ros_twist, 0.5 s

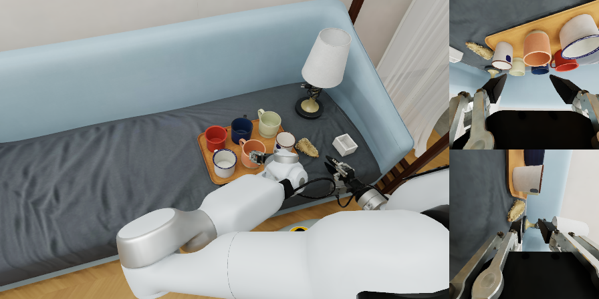R 397 -123 89, 96 14 -24, 24 4 97, 36. L 456 109 176, 68 -22 -70, 32 95 1, 88. Camera 12 406 974, 52 -17 -84, -31 -95 0

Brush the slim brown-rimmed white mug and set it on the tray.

right_twist: {linear: {x: -0.045, y: -0.006, z: 0.055}, angular: {x: 0.00, y: 0.00, z: 0.00}}
right_gripper: {position: 0.037}
left_twist: {linear: {x: 0.000, y: 0.000, z: 0.000}, angular: {x: 0.00, y: 0.00, z: 0.00}}
left_gripper: {position: 0.089}
